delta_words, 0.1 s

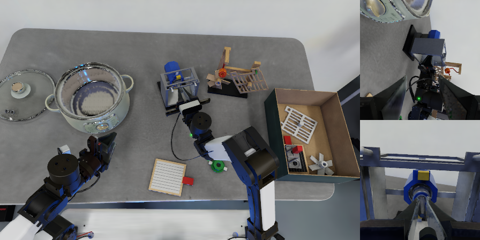R 47 744 474, -34 -1 94, 94 -1 34, 9. L -160 668 242, 45 37 81, 17 -93 32, 42. Camera 852, 5 90 43, 100 -6 0

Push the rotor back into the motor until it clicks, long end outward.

R left 1 ccw 1 open 21 L right 0 open 1
